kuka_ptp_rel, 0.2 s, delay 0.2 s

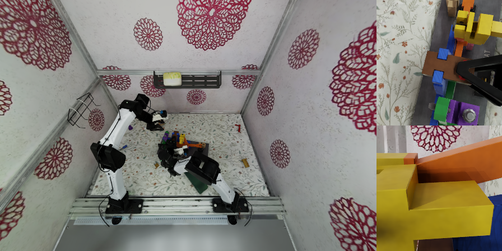R joints 61 126 67 57 74 92, 370 29 156, 98 -22 1, 1 0 -100, 23. L joints -15 115 128 -81 34 69, 395 97 264, 11 -62 -78, -99 -2 -13, 45. Camera -118 -61 887, 64 -1 -77, -1 -100 0

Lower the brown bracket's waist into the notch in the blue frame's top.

R: PTP_REL {A1 0.36, A2 -0.19, A3 -0.11, A4 -0.07, A5 0.37, A6 -0.14}
R: GRIP(32.7)
L: GRIP(44.3)
